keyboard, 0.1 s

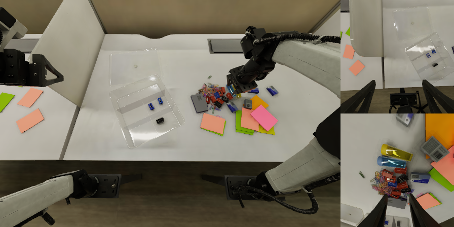R 272 467 330, -2 99 13, 37 13 -92, 43. L -340 257 222, 3 89 46, 100 -1 -4, 94. Camera 554, -1 91 41, 100 1 0

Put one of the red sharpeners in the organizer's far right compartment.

R> d3 f5 w1 k1 x1
